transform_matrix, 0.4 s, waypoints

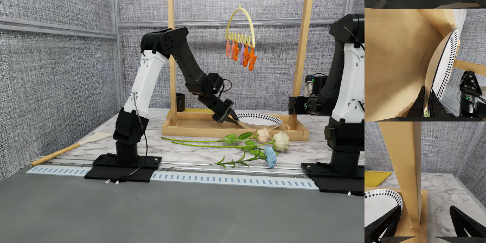R 369 -304 118, 98 2 -19, 2 -100 3, 92. L 359 -49 45, 22 -75 -62, 17 -60 78, 8. Camera -671 55 344, 95 12 -28, 12 -99 -1
right matrix: 0.191 0.025 0.981 0.369 0.033 -0.999 0.019 -0.304 0.981 0.029 -0.192 0.118; gripper: 0.092
left matrix: 0.960 0.172 0.219 0.359 0.279 -0.601 -0.749 -0.049 0.003 0.781 -0.625 0.045; gripper: 0.008

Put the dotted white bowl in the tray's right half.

right matrix: 0.191 0.025 0.981 0.369 0.033 -0.999 0.019 -0.304 0.981 0.029 -0.191 0.118
left matrix: 0.961 0.172 0.218 0.359 0.277 -0.601 -0.749 -0.049 0.002 0.780 -0.625 0.044; gripper: 0.020
